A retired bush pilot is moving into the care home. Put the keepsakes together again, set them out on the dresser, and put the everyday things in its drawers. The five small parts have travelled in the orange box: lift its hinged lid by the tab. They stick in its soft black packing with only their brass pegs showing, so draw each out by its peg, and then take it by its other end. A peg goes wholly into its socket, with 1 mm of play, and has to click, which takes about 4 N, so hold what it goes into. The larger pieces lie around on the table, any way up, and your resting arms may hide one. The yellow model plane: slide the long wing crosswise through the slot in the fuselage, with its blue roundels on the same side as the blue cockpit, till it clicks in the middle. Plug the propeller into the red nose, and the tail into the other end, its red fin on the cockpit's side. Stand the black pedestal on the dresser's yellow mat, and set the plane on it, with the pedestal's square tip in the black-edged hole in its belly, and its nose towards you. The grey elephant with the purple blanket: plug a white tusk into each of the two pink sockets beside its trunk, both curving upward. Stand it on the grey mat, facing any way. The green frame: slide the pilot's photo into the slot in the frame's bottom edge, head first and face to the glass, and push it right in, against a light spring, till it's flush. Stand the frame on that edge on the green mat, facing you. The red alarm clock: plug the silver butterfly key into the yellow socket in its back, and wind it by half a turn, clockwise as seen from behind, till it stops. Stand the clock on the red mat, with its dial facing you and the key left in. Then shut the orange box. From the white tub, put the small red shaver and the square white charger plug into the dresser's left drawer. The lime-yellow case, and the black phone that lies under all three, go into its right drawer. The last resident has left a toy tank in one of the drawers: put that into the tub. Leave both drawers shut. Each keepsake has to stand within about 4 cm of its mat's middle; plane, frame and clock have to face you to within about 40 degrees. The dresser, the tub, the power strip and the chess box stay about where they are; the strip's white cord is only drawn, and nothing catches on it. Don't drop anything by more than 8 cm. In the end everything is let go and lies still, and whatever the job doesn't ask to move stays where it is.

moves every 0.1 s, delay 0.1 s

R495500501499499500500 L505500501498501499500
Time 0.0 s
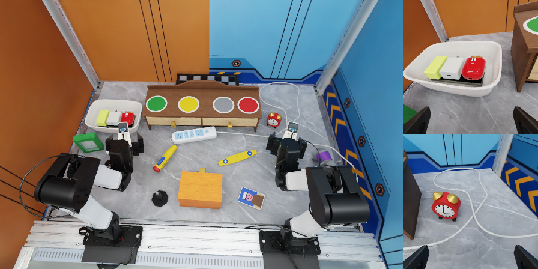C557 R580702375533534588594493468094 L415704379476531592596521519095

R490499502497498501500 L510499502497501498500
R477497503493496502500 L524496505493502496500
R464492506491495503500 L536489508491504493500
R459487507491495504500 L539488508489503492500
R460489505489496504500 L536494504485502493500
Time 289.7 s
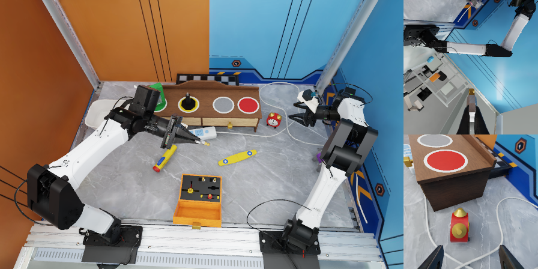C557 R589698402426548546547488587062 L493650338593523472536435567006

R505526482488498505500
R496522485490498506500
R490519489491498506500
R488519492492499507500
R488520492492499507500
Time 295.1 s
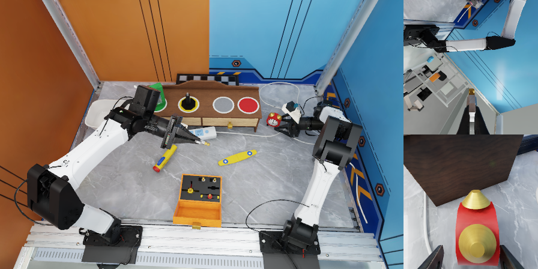C557 R578719401421550536544505589062 L493650338593523472536435567006

R502490506505500498500
R502490506505500498500
R502489506505500498500
R502489506505500498500
R502490506505500498500
R502489506505500498500
R502489506505500498500
R502489506505500498500
R502490506505500498500
R502490506505500498500
R502490505505500498500
R502490505505500498500
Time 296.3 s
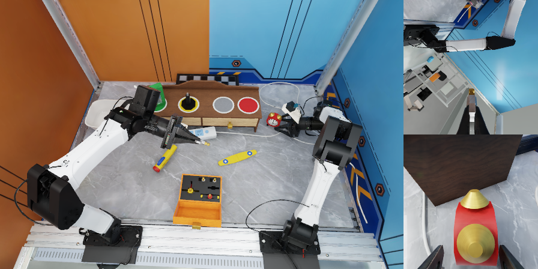C557 R578719402421550537545504589062 L493650338593523472536435567006

R502490505504500498500
R501490504504500498500
R501490504504500498500
R501490504504500498500
R502490504504500498500
R502490504504500498500
R502490503504500498500
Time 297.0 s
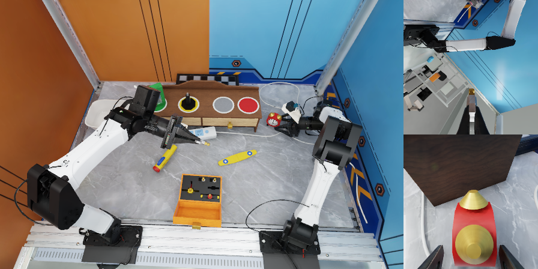C557 R578719402422550537545503589062 L493650338593523472536435567006

R502490503503500498500
R502490503503500498500
R502490503503500498500
R502490503503500498500
R502490503503500498500
R502490503503500498500
R502490503503500498500
R502491503503500498500
R501495502
hold
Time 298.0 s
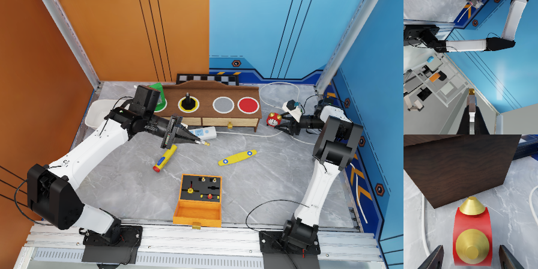C557 R579716403422549538545501590062 L493650338593523472536435567006

R501502501
R501503501
R501503500
R500503500
R500503500
R500503500500500500460 L499501501498500501495
R501503500500500500460 L498502502496499502495
R501503500500500500460 L494507506490497505495
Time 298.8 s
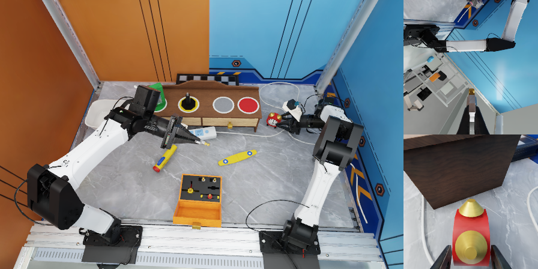C557 R579716403422549539545500590039 L493650337593523472537436567006

R501503500500500500467 L489511511485495507495
R500503500500500500467 L485514515480493509495
R500503500500500500467 L481517517477492511495
R501499500 L480518515475492512495
R501495500 L480519513475492512495
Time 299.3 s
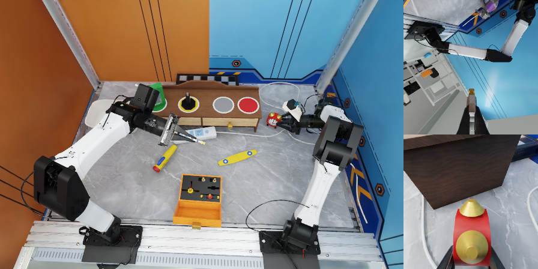C557 R579716403422549539545500590034 L490655342592527472538454580006

R500483500500500499490 L479521511474492512495
R500471501500500498490 L478522511474492513495
R500462502503498492490 L478522511473492513495
R500455505506497487490 L477523511473492514495
R499453505509495481490 L475524509472492515495
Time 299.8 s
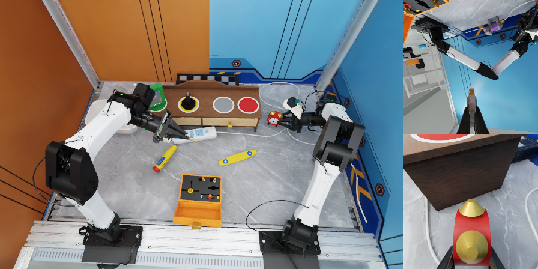C557 R579711403424553538544499590034 L483662349591531473533485593006

R499457503509495478490 L474524509472493515495
R498460502510494475490 L476524506473494514495
R499462501510494474490 L479524503473494513495
R497461500511494474490 L493522495479496511495
R495459499512494474490 L506519491484498509495
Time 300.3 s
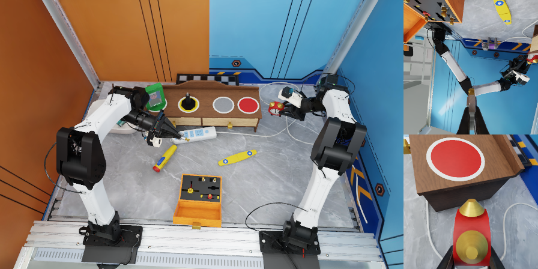C557 R576695404438568539534478592034 L477670355589535471525515596006

R489458497513492474490 L509514490489499507495
R485458497513491475490 L509512491492499506495
R490470499510494481490 L503507495495498505495
R487475498509493483490 L499504496496498504495
R483478495509492483490 L497501496497499504495
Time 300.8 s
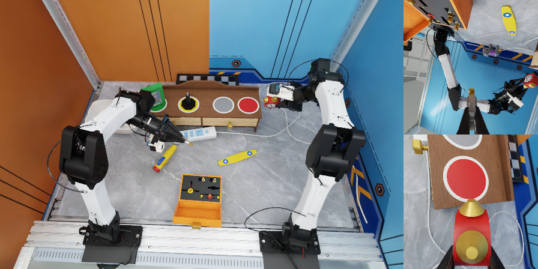C557 R568681402453578541514461591034 L480675354588536469523525594006

R484480495508493484490 L497500494498499504495
R477479492509491485490 L497499494497499503495
R472482489508490486490 L497500494497499503495
R472487489507489486490 L496499493497500503495
R470492487506489486490 L496499493497500503495
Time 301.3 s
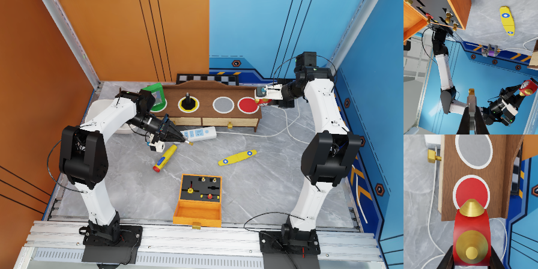C557 R559674399461582542498454589034 L480675354588536470522525594006

R470495486506488487490 L496499493497500503495
R469496484506488487490 L496499493497500504495
R481495491506492490490 L496499493497500504495
R481496490506492490490 L496499493497500503495
R479498488506491490490 L496499493497500503495
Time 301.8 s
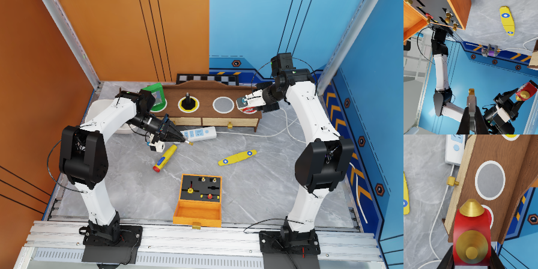C557 R542672391465586538474453584034 L480675354588536470522525594006

R473499485506489489490 L496499493497500503495
R477497490506491492490 L496499493497500503495
R477497489506491492490 L496499493497500503495
R478499486506490492490 L497499494498500503495
R475501482507489491490 L497499495499500503495
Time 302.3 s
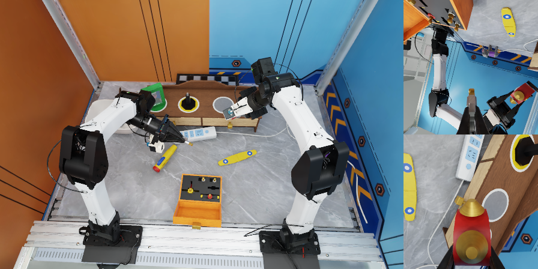C557 R530673384468588534458454578034 L480675354588536469522527594006

R480499487507491493490 L498499496
R478499487507490493490 L498500497
R478498488508490493490 L499500498
R475500484509488492490 L499500498
R480499489508491494490
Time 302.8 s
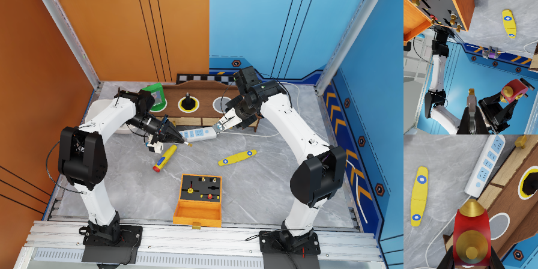C557 R519674374471590531442458570034 L479675353587538469522527594006

R480499488508490494490
R480499487509489494490
R478501481510487493490
R483500488508491495490
R482499487509490495490
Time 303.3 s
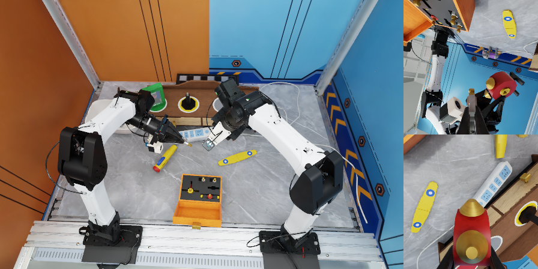C557 R509676363472592528428461557034 L479674353587538469522526594006

R483499488509491495490
R484500485510490494490
R484499487509490495490
R488498492509492497490
R491498497508495497490
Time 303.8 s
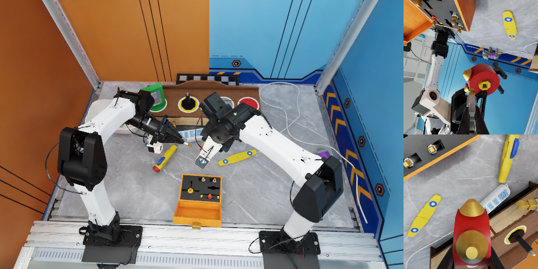C557 R501677353474592528418464543034 L479674353587538469522527594006

R493499499508496498490
R493498501507496498490
R494498500507496499490
R494497502507497499490
R495497502507498499490
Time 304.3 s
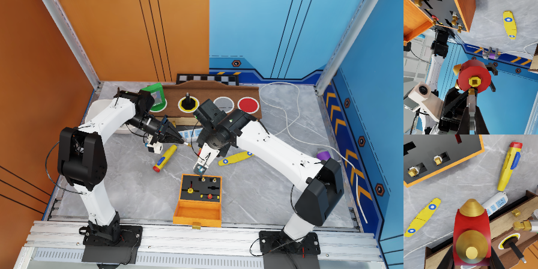C557 R499678349475592529414465537034 L479674353587538469522527594006

R494497503506498499490
R495498504506498499490
R496498505506499499490
R498498507506499500490
R498497508505500500490
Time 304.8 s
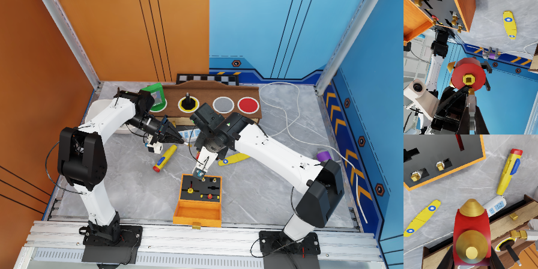C557 R497678346475592529412466533034 L479674353587538469522527594006

R498496509505500501490
R498495510505501501490
R498495510505501501490
R498495510505501501490
R498496510505501501490
R498496510505501501490
R498496508505500501490
R498496507504500500490
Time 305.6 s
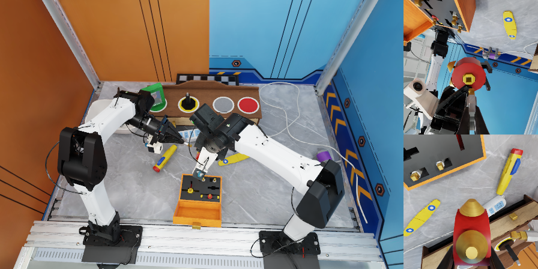C557 R497678346475592530412466533034 L479674353587538469522527594006

R498497507504500500490
R499497507504501500490
R499497507503501500490
R498497507503501501490
R498497506503500501490
R498497506503500500490
R498497506503500501490
R498497506503500501490
R498497506503501501490
R498497506503500501490
R498497506503500501490
R498497506503500501490
R498497506503501501490
R498497506503501501490
R498497506503500500490
R499497506503500500490
R499498505
R499498505
R499497505
R499498505
R499498505
R499498505
R499498505
R499498505
R499498505
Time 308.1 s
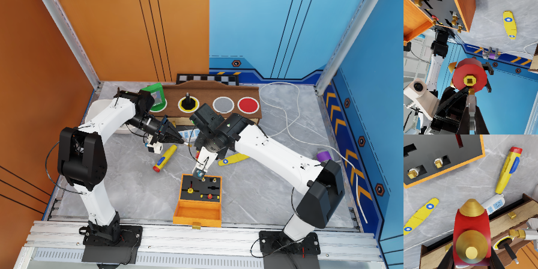C557 R497678347475592531412465532034 L479674353587538469522527594006

R499498503
R499499502
hold
hold
L505502499500500499495
L514504497500500496495
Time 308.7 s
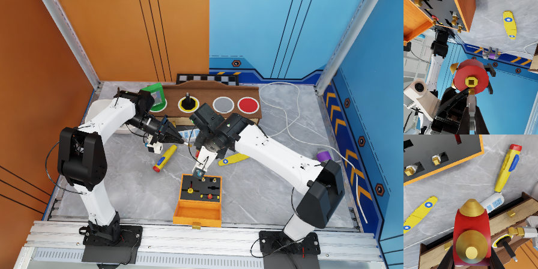C557 R497678348475591533412465531034 L479675352587538469522527594006

L518504496500501495495
L515499499501501495495
L510493504503500495495
L505492505502499495495
L504492504502499496495
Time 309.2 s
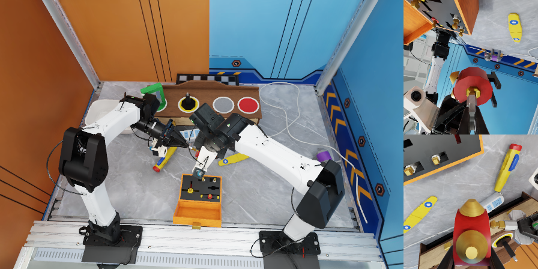C557 R497678348475591533412465531034 L483678351587537467523529593006

L503492502501499496495
L502493502501499496495
L502493501501500496495
L502493501501500496495
L503493501501500496495
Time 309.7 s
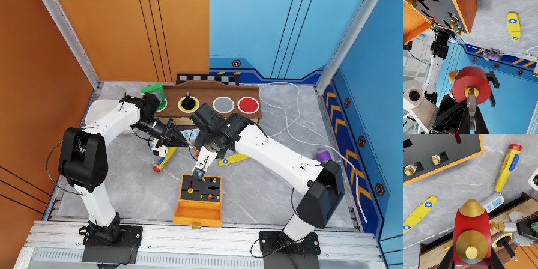C557 R497678348475591533412464531034 L483678351587537468523529593006

L503493501501500496495
L502493501501500496495
L502493501501500496495
L502493501501500497495
L502493501502500497495
L502493501502500497495
L502493501501500497495
L502493501501500497495
L502493502502500497495
L502493501502500497495
L502493502502500497495
L502493502501500497495
L502493501501500497495
L502493502502500497495
L502493501502500497495
L502493502501500497495
L502493502501500497495
L502493501501500497495
L502493502501500497495
L502493502501500497495
L502493502502500497495
L502493501501500497495
L502493501501500497495
L502493502501500497495
L502493502501500497495
L502493502502500497495
L502493501502500497495
L502493502501500497495
L502493502501500497495
L501493502502500497495
L500492502502500497495
L498490503502500497495
L496489504502500497495
L495488505502500497495
L497490505502499497495
L500493504
L501495503
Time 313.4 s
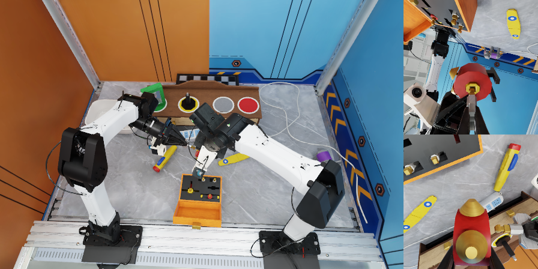C557 R497677348475591533412464531034 L482676351587537468523527593006

L501495503
L502495503
L502495503
L501495503
L501495503
L501495503
L501495503
L502495503
L502495503
L501495503
L501496502
L501496502
L501496502
L501496502
L501496502
L501497502
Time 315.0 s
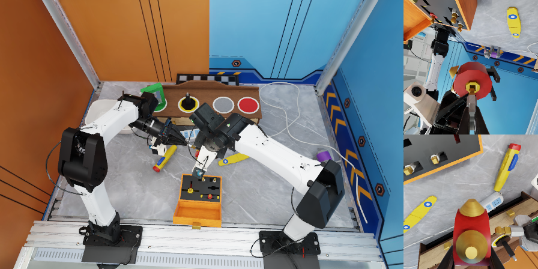C557 R497677348475591533412464531034 L482676351588536468523527593006

L500497502
L500498502
L500498501
L500498501
L500498501
L500498501
L500498501
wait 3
L501499501
L502500501
L503501500
L504501499
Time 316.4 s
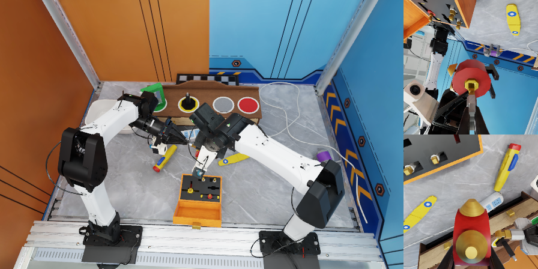C557 R497677348475591533412464531034 L483675352588535469523527594006

L504501498
L503502498
L502503497
L501503497
L501503496
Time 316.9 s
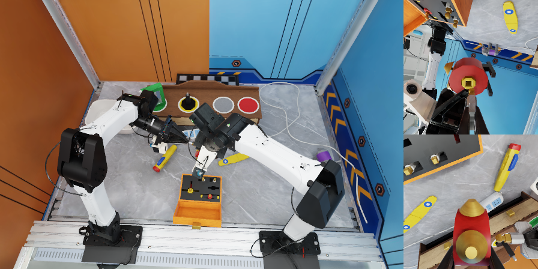C557 R497677348475591533412464531034 L483674353589535470522525594006

L501503496
L501503496
L501503496
L501503496
L501503496
L501503496
L501503496
L501503497
L501502498
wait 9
L501500499
L502500499501500500495
L503501498
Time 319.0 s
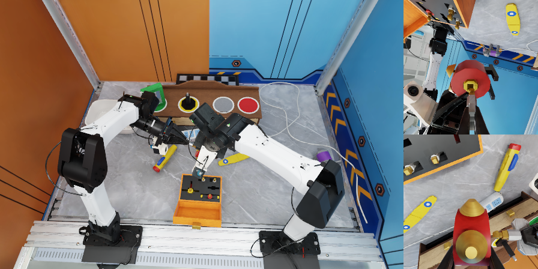C557 R497677348475591533412464531034 L483675352588535469523527594006

L504500499
L505500500
L506500501
L506501501
R498499501500500501490 L506501500
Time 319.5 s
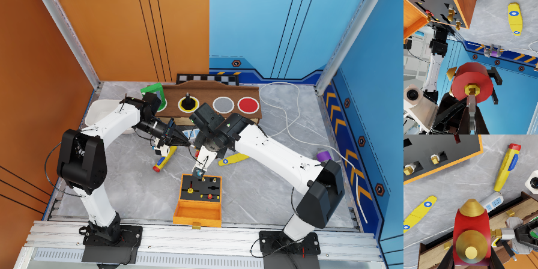C557 R497677348475591533412464531034 L485676351588535469523526594006

R497497501501500502490 L507502499
R494496502501500503490 L506501499
R492493504503500504490 L506501498500501501495
R491493505503500505490 L506501498
R488491506503500506490 L506502497
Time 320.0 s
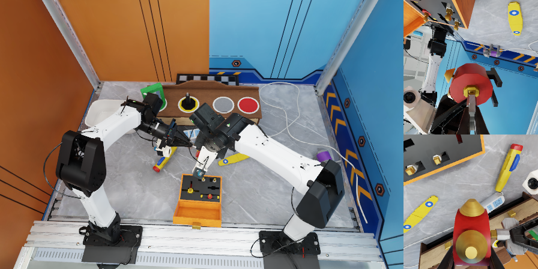C557 R497678348476591533412465531034 L486677350589535469523525594006

R486489507504500507490 L506502497
R486488507504500508490 L506502497
R484487508505499509490 L506503496
R484487508505499509490 L505504496
R483487508505499509490 L506504496
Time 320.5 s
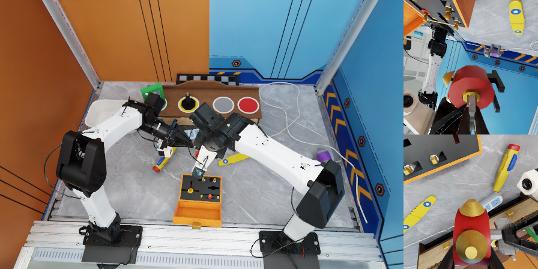C557 R497677348475591533412464531034 L488677350589535469523525594006

R481485509506499510490 L507505495498502501495
R478483510506499512490 L507505495498502501495
R478482511506499512490 L507505495
R477482511506499512490 L507505495498502501495
R477482511506499512490 L507505495499502501495
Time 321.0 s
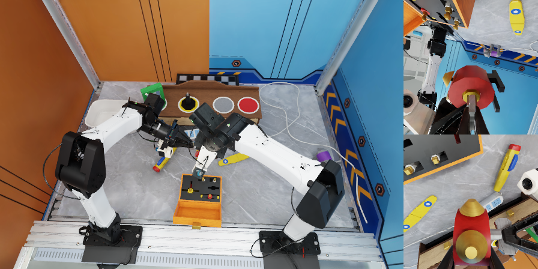C557 R497677348475591533412465531034 L488677350589535469523525594006

R477482511507499513490 L507505495
R477481511507499513490 L506505495
R476481511507499513490 L506504495
R476481511506499513490 L506504495499502501495
R476481511506499513490 L506504495
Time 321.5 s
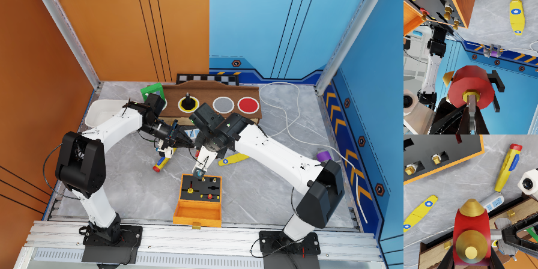C557 R497677348476591533412465531034 L488677350589535469523525594006

R476481511507499513490 L506504495
R476481511507499513490 L506504495
R477482510506499513490 L505504496
R477483510506499512490 L504503496
R481486508505499510490 L503502498499501501495
R485488507504499508490 L502501499500500500495
R485489507504499508490 L502501499
R487491505503499507490 L502500499
R489492505503500506490 L502500500
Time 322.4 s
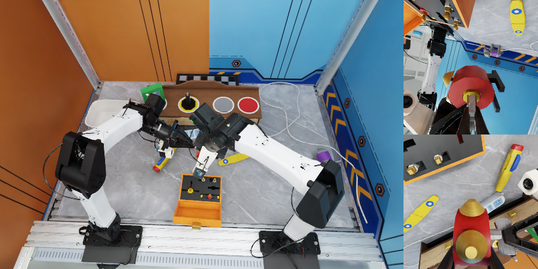C557 R497678348476591533411466531034 L488677350589534469523525594006

R492494504502500504490 L502500500
R493496503502500503490 L502500500
R495497502501500502490
R497499501
R496498501
R496498502
R496499502
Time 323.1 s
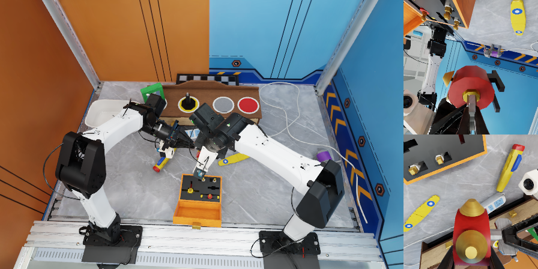C557 R498678348477592532411466531034 L489677349589535469523525594006

R496498502
R496498502
R495498502
R496498502
R496498502
R495498502
R495498502
R495498502
R495498502
R495498502
R495498502
R496498502
R496498502
R496498502
R496499502
R496499502
R496498501
R496498501
R496498501
R496498501
R496498501
R496498501
R496498501
R496497501
R496497501
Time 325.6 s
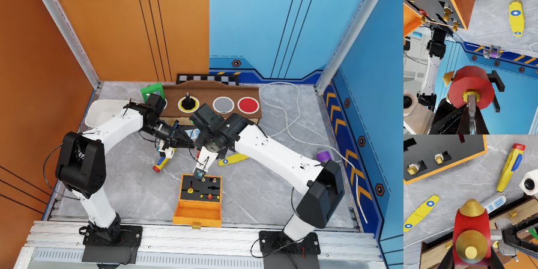C557 R498678348477592533411466531034 L489678350588536470522525594006

R496497501 L500499499510504496495
R496497501 L501499499520508493495
R496497501 L501499499536514488495
R496497501 L500499499548519484495
R496497500 L500499499556522482495
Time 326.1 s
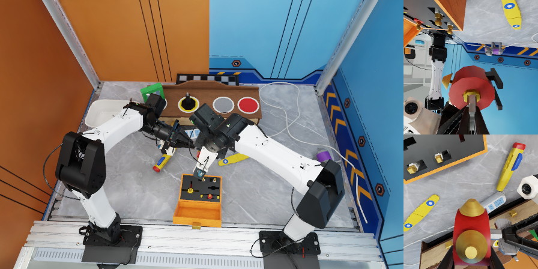C557 R498678348477591533411466531034 L489678350588536469530507595006

R496497500 L501499499561523480495
R496498500 L501499500562524480495
R496498500 L500499500564525479495
R496498500 L500499499565525479495
R496498500 L501499500565525479495
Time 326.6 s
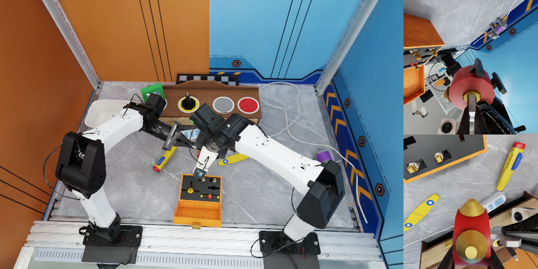C557 R498678348477591533411466531034 L489678349588536469546447571006

R496498500 L501499500565525479495
R496498500 L501499500565526479495
R496499500 L501498500565526479495
R496498500 L501498500566526478495
R496498500 L501498500566526478495
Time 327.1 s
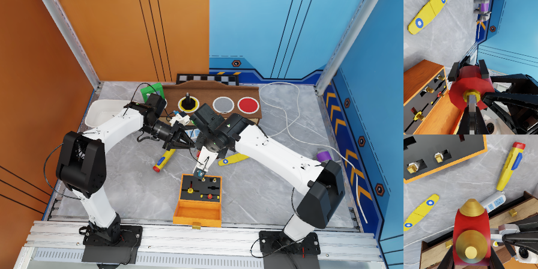C557 R498678348477591533411466531034 L488678349588536469537407495006

R496498500 L501497500566526478495
R496498500 L501497500559523480495
R496498500 L501497500553521482495
R496498500 L501497500543517485495
R496498500 L501497499536515487495
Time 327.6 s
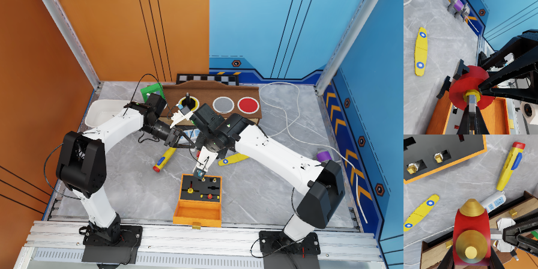C557 R498678348477591533411466532034 L488679349588537469506427431006

R496498500 L501496499531513488495
R496498500 L501496499529512489495
R496498500 L501496499527511489495
R496498500 L501497499526511490495
R496498500 L501497499525510490495
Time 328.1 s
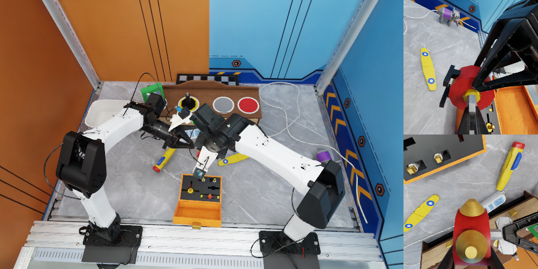C557 R498678348477591533412466532034 L488679349587537469488454412006

R496498500 L501496499525510490495
R496498500 L501497499525510490495
R496498500 L501496499526511490495
R496498500 L501496499526511490495
R496498500 L501496499526511490495
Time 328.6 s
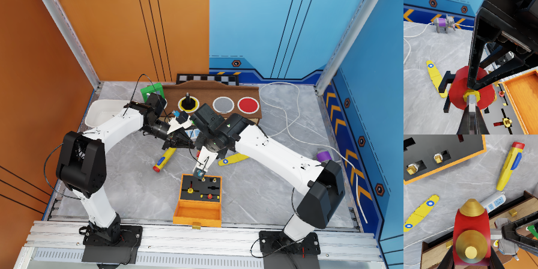C557 R498678348477591533412466532034 L488679350587537469477477406006

R496498500 L501497499525510490495
R496499500 L501497498525510490495
R497499500 L500500500500500500495
R497499500 L500500500500500500495
R497499501
